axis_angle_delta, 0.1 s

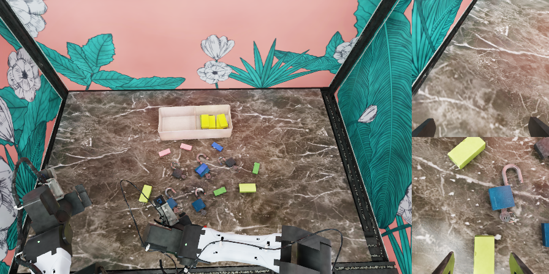R 164 101 68, 47 27 -84, 50 -86 0, 54. L 247 411 139, 68 31 -67, 41 -91 0, 91. Camera -10 3 920, 49 -2 -87, -3 -100 0

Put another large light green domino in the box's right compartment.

right position: 0.1 -0.2 -1.1; rotation: 0.07 -0.84 -0.54 1.2; gripper: 5.5
left position: 0.0 0.0 0.0; rotation: -0.30 0.86 -0.41 0.1
